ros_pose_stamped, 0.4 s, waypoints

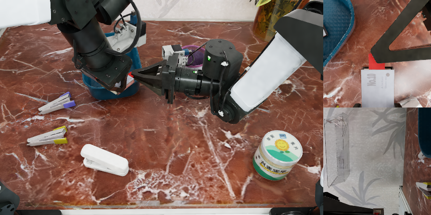R 292 64 151, 20 98 -1, -2 -1 -100, 3. L 252 107 161, 24 -20 -95, -64 -77 0, 30. Camera -164 24 571, 65 -2 -76, -1 -100 2
right_pose: {position: {x: 0.2918, y: 0.0635, z: 0.1507}, orientation: {x: -0.706, y: 0.076, z: -0.064, w: 0.701}}
right_gripper: {position: 0.0033}
left_pose: {position: {x: 0.2517, y: 0.1068, z: 0.1614}, orientation: {x: 0.928, y: -0.337, z: 0.150, w: 0.052}}
left_gripper: {position: 0.0304}

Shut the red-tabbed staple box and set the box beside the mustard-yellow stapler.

right_pose: {position: {x: 0.2948, y: 0.0610, z: 0.1530}, orientation: {x: -0.703, y: 0.077, z: -0.070, w: 0.703}}
right_gripper: {position: 0.0000}
left_pose: {position: {x: 0.2516, y: 0.1068, z: 0.1613}, orientation: {x: 0.928, y: -0.337, z: 0.149, w: 0.055}}
left_gripper: {position: 0.0277}
